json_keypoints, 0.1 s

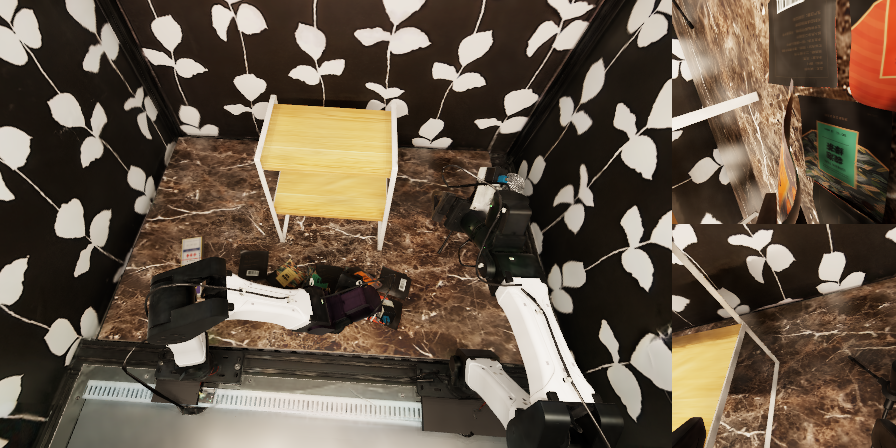R 348 -259 258, 88 23 -42, 6 -93 -37, 94. L 213 -55 75, 73 -28 -63, -57 27 -78, 3. Camera -117 -13 890, 52 2 -85, 6 -100 1
{"right": {"points": [242.9, -286.7, 308.8, 344.5, -206.5, 279.0, 351.7, -312.5, 237.1]}, "left": {"points": [125.5, -21.5, 150.2, 206.1, -52.3, 66.1, 219.0, -58.4, 83.8]}}

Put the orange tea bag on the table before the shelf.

{"right": {"points": [242.8, -286.6, 309.0, 344.5, -206.4, 279.2, 351.7, -312.4, 237.4]}, "left": {"points": [118.7, -19.4, 125.1, 197.3, -50.6, 39.3, 209.6, -55.9, 55.0]}}
